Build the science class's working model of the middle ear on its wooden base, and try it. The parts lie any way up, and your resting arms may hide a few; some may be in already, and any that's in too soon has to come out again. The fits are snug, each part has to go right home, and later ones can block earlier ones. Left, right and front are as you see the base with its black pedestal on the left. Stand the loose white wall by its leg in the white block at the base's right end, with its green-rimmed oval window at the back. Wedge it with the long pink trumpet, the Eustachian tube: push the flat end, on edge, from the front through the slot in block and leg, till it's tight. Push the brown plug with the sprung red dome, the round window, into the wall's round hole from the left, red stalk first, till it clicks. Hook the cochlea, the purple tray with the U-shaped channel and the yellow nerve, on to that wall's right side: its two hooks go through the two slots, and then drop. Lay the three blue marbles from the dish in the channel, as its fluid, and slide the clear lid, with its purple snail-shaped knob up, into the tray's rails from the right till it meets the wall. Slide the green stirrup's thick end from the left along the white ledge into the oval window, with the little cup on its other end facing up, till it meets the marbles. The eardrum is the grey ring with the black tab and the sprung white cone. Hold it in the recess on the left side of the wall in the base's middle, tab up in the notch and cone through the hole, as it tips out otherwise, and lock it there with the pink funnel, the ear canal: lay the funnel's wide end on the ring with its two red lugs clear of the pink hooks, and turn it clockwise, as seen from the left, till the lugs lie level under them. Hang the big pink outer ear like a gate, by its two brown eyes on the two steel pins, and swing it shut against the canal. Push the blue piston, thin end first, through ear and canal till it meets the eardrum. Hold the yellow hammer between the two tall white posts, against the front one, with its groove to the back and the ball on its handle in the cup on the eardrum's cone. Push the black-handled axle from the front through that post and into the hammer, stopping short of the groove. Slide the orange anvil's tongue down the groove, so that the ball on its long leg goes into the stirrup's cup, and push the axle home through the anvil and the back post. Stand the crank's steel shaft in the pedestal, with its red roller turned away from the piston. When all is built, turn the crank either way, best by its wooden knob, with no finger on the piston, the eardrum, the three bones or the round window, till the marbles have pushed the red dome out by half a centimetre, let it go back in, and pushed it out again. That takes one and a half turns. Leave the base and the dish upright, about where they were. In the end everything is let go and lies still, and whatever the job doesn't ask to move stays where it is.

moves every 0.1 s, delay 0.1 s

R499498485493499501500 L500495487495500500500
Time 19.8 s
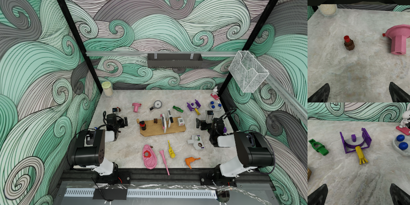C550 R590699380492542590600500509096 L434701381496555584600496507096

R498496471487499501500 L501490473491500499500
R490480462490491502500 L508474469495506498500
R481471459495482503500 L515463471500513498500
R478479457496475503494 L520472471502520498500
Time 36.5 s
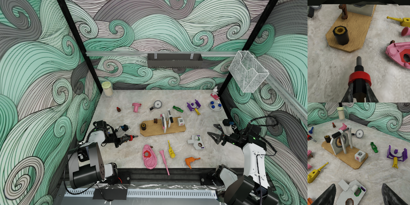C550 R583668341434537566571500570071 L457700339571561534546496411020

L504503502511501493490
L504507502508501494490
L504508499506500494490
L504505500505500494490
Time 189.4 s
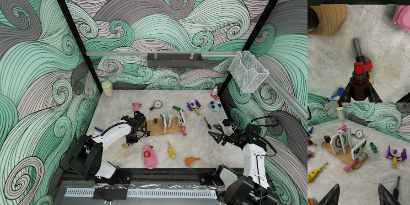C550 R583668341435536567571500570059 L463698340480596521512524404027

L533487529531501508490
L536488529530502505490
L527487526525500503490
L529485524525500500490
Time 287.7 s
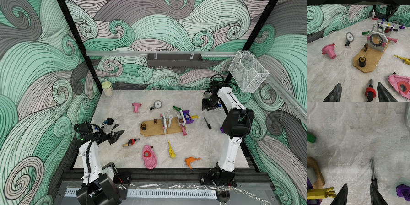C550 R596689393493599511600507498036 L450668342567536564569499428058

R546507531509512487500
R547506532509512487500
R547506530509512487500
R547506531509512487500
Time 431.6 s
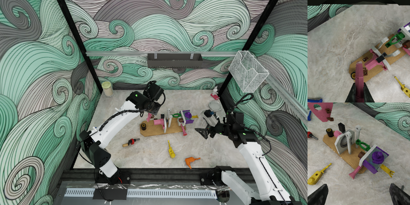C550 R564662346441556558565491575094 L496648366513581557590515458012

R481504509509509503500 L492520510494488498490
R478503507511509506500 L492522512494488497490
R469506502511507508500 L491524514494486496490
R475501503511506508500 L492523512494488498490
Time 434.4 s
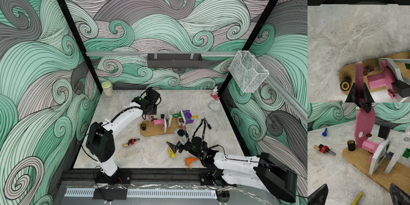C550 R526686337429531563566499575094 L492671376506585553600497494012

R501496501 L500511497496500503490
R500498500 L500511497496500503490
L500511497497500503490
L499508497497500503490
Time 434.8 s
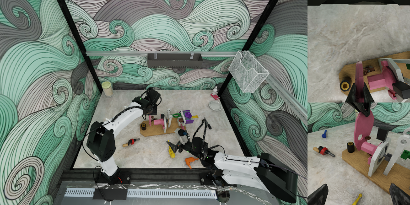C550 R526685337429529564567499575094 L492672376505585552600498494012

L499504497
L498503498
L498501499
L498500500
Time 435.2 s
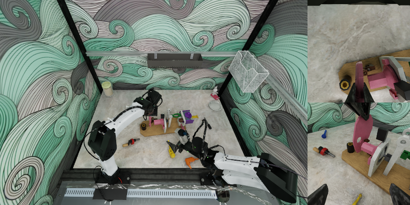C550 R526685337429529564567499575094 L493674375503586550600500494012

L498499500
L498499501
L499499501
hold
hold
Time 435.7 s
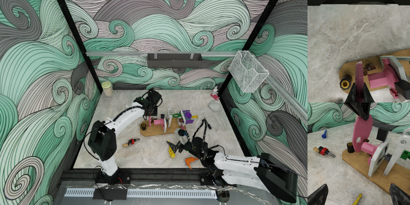C550 R526685337429529564566499575094 L493673375503587550600500494012

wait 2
L499500501
L500500502501500500490
L503500502
L506500502
L507500503
L508499503
L509499502
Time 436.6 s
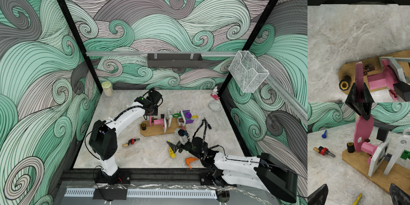C550 R526685337429529564566499575094 L494673376503586550600500494012

L508500501
L506501500
L503501499
hold
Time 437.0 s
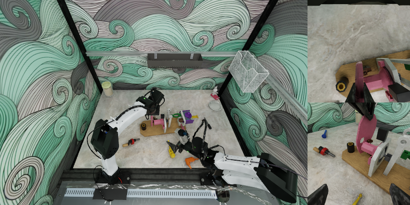C550 R526685337429529564566499575094 L496673377504586551600499493012

hold
hold
hold
L502500499500501500490
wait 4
L500501501
L500502501499500499490
L500502501
L500503501
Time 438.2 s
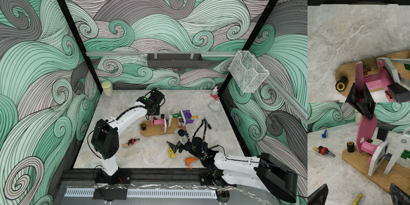C550 R526685337429529564566499575095 L496673376503586551600500494012

L501503501
L501503500
L501504500
L501505500
L501504501
L501504501
L500504500
L500504500
L501504500
L500504499
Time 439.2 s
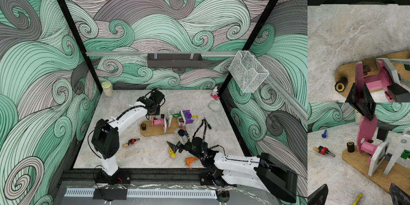C550 R526685337429529564566499575095 L497674377504586551600500493012

L500504499
L501503499
L501501500
hold
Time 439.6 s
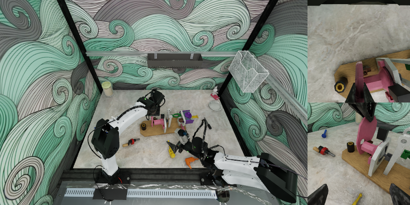C550 R526685337429529564566499575095 L496675376504586550600500493012

hold
L501501500
L500502500
L500503500
L500503500
L500502500499500500490
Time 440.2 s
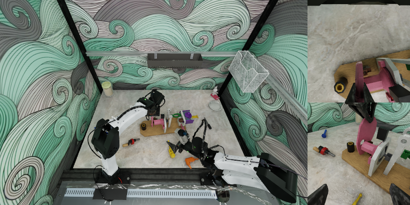C550 R526685337429529564566499575095 L496676376504586550600499493012

L500502500
hold
hold
hold
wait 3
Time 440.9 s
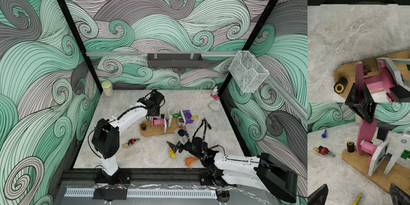C550 R526685337429529564566499575095 L496676377504587550600499494012

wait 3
L500501499
L500502499
L500504499
L500505499
L500506499
L500507499
L500506499
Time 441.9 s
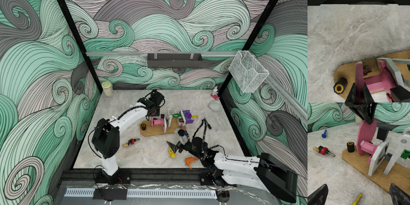C550 R526685337429529564566499575095 L496677377504587550600499494012

L500505499
L500504499
L500504499
L500504499
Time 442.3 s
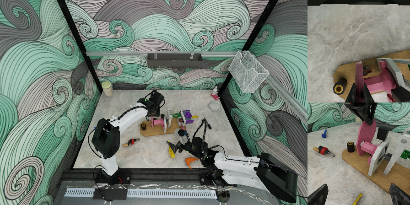C550 R526685337429529564566499575095 L496678377504587550600499494012

L500502499
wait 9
L499501499500493500490
L499501498500485499490
L499501497500480499490
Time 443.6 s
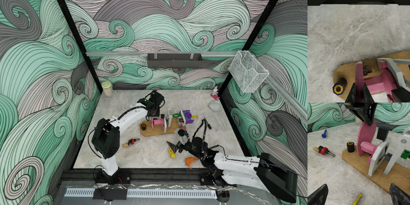C550 R526685337429529564566499575095 L496678376503586550600498498012

L499501497500479499490
L500501498499481500490
L501500498499484501490
L500500499499488501490
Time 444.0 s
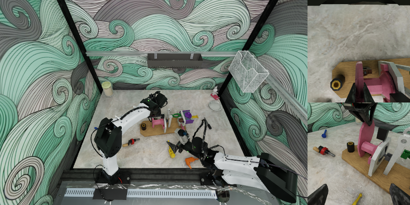C550 R526685337429529564566499575095 L496678376494586551599499514012

L501500499500492500490
L501500499500495500490
L501500499500495500490
L500500499500495500490
L500500500500498500490
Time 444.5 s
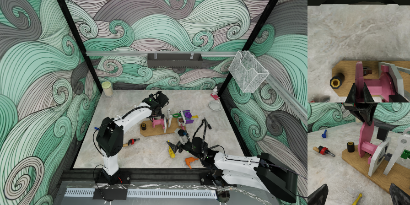C550 R526685337429529564566499575095 L497678376492586550599499516012

L500500500500500500490
hold
hold
L500500500500500499514
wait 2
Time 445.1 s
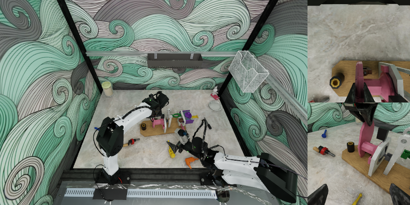C550 R526685337429529564566499575095 L497678375493586550598498518024

L499498500500502501489
L498497501501502502488
L498497501501502502493
L498497501
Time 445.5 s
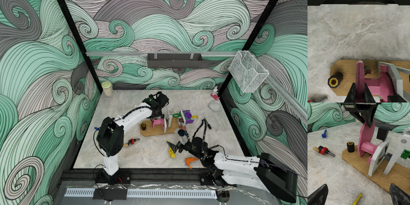C550 R526685337429529564566499575095 L497679375493587550598497518013

L498497501
L498497501
L498498501
L498498501
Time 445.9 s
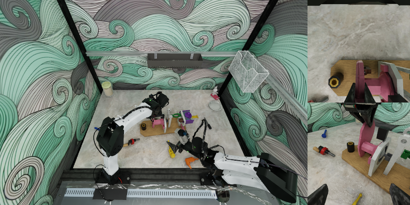C550 R526685337429529564566499575095 L497679375493587550599498516013

L499498501
L499498501
L499498500501500500526
L499498500500500500526
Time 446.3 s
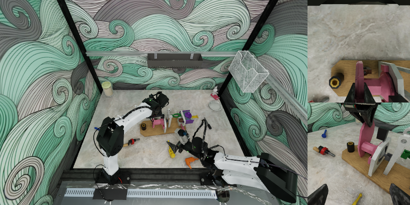C550 R526685337429529564566499575095 L497678375493586550599499516025

L499498500500500500514
L500498500
L500498500
L500498500
L500498500
L500498500
L500498500
L500498500
L500498500
L501498500
L501498500
L501497500
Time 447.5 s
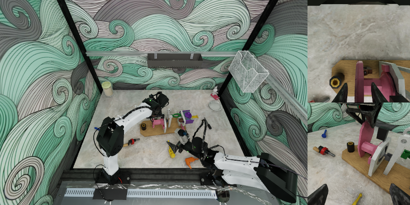C550 R526685337429529564566499575095 L497679375492586550599500516039

L500498501
L500498501
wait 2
L500491495
L500483489499500500500
L501473485
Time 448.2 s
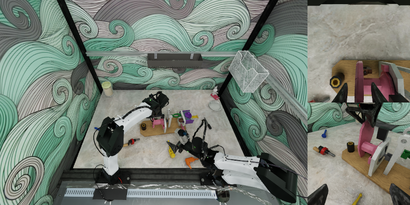C550 R526685337429529564566499575095 L497677375492587549599500516039

L503466482501500499500
L490475474501493499500
L476487467500486499500
L474499473499485500500
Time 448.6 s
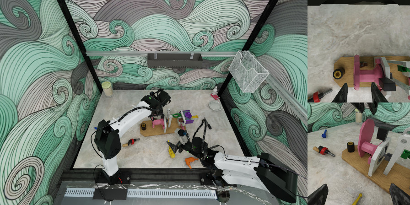C550 R526685337429529564566499575095 L497666369494585552598496518039

L467509475498484501500
L464515478499483503500
L458518476499483503500
L456518483501482503500
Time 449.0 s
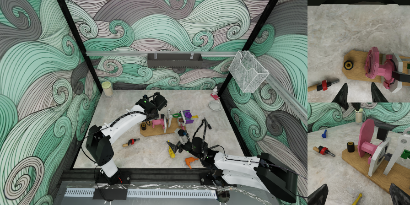C550 R526685337429529564566499575095 L487668361486585550595498531039

L454520491503481502500
L458520498504482502500
L460523503504483501507
L462524507505483501507
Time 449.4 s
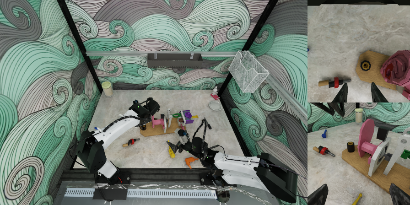C550 R526685337429529564566499575095 L474673359476584549589499545042

L461525508505483501500
L460526508505483501500
L460526507505484501500
L459526507505484502500
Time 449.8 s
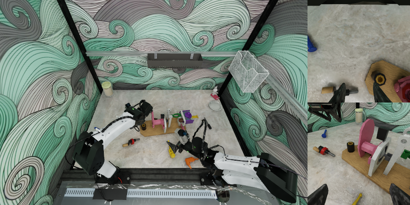C550 R526685337429529564566499575095 L463679360468582547582499557045

L472518505504488501500
L472518503504489501506
L469521501504488502506
L459527498503485503500
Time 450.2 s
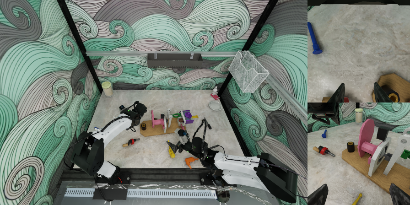C550 R526685337429529564566499575095 L453685362462580545574498567050

L469521498502488503500
L470519496502489502500
L468521494502488503500
L459527488501485503500
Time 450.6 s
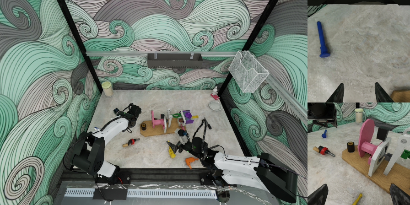C550 R526685337429529564566499575095 L443691361455579541566498575050

L468520490501488503500
L472518488502489503500
L474516487502490503500
L472518483501489503500
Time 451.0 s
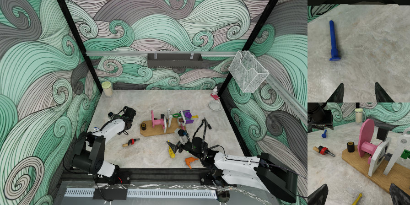C550 R526685337429529564566499575095 L434697358449578537558500582050

L474516484501489503500
L481512489502492502500
L484510489502493502500
L486509489501493501500
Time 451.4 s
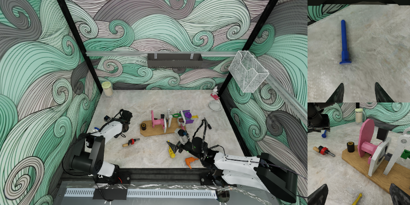C550 R526685337429529564566499575095 L428700355445577533552500586050

L486509488501493502500
L487510488500494502500
L488510487500494502500
L488510487500494502500
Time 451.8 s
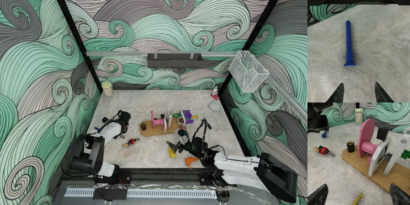C550 R526685337429529564566499575095 L426701354444576532549499587050

L488509487500494501500
L489508488500495501500
L492507490500496501500
L494507492500497501500
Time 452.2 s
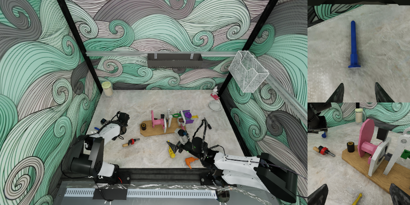C550 R526685337429529564566499575095 L424701352442576531546499589050

L495507492499497501500
L495507492499497501500
L495507492498497501500
L495505493499497501500
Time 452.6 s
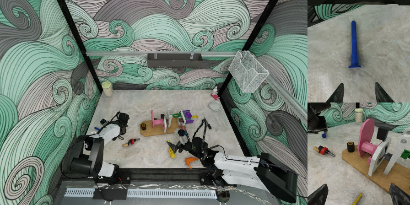C550 R526685337429529564566499575095 L424702352442575531546498589050

L497503495
L498503497
L499502499
hold
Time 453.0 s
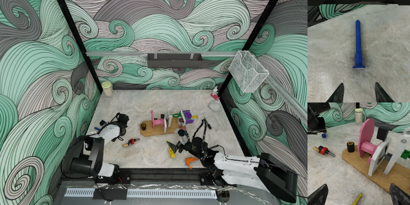C550 R526685337429529564566499575095 L423703350441575530544499590050

hold
L499501500
L498501501498500500500
L498501501
hold
L501499502
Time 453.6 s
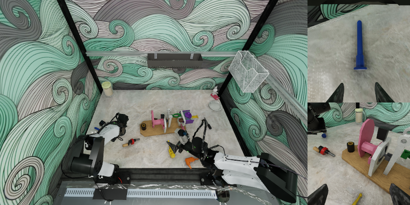C550 R526685337429529564566499575095 L422703350440575528542500591050

L501499502
L501499502
L501499502
L501499502
L501499502
L501499502
hold
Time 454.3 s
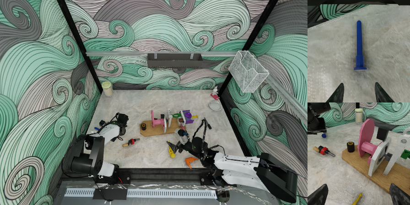C550 R526685337429529564566499575095 L422703350440575528543500590050

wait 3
L498504504502500500500
L495507508503500500500
L492511509504500500500
L491513508503500501500
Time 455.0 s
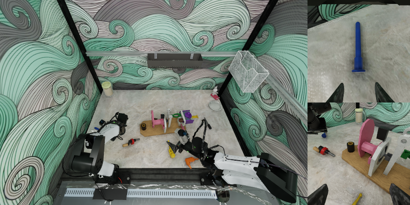C550 R526685337429529564566499575095 L420704352440574529542499591050

L492515505
L492516505
L492515504
L493514503502501501500
